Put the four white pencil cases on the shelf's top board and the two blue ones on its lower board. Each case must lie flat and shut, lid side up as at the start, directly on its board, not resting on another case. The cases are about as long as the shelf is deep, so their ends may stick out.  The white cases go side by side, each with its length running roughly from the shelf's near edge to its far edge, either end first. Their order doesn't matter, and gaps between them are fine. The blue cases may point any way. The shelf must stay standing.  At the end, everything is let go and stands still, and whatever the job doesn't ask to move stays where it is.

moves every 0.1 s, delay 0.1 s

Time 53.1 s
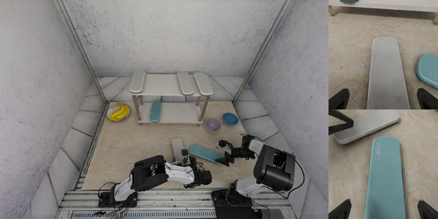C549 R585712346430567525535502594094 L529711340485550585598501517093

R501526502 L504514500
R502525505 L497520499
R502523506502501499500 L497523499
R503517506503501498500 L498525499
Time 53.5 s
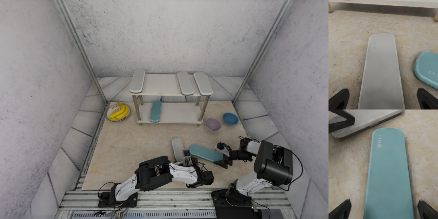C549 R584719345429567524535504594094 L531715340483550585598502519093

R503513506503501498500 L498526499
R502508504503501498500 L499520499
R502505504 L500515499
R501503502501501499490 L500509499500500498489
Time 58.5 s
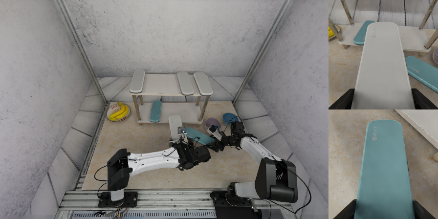C549 R572698362439571536556506582075 L521666350490548587599501511075

R496488528506511499490 L488460515507500501490
R497487529506512499490 L488459515507500501490
R496488530506512499490 L487460516506500502490
R493486533507513499490 L485455519506500502490
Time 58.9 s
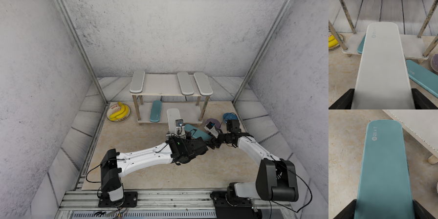C549 R568697366443571541563506577075 L517655353492545589600501509075

R496487530507511499490 L487461517506500501490
R496488532507512499490 L486462518505501500490
R495490533506514499490 L486463521504501501490
R492490536506514499490 L487459526504501499490
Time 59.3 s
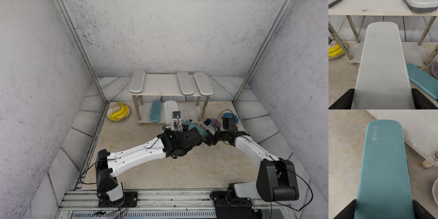C549 R565694370447571546569505572075 L512644358491542590600504508075

R495492532506512500490 L493466521503501498490
R494492536507515500490 L492470523503503497490
R491492540507518500490 L491474527502503498490
R491492537507516500490 L493479525502503497490
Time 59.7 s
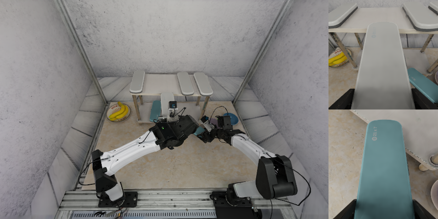C549 R561695375453573550576505565075 L507636364491541591600505508075

R490491541509519500490 L492476530503503496490
R489490544510522500490 L493476532504505495490
R485490548511525501490 L490475539504505495490
R482489549513527502490 L488474542505505494490
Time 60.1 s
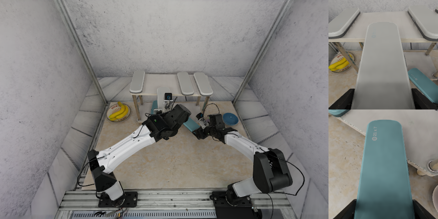C549 R554696382462573556584503554075 L501633373490542590599507508075

R485487547515528503490 L490473542506506494490
R486485546517529504490 L492475542507507494490
R487483545518529505490 L493477543507507494490
R487482546519529505490 L494478545508508495490
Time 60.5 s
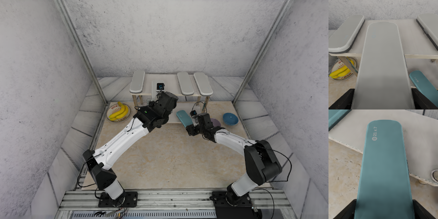C549 R547697390474570567593500536075 L493628384492541591600506506075

R489483548518528504490 L496480548507508495490
R490485550518527503490 L498484551507508495490
R495488550514522503490 L501489553505507496490
R500491548511518503490 L501492553505507496490
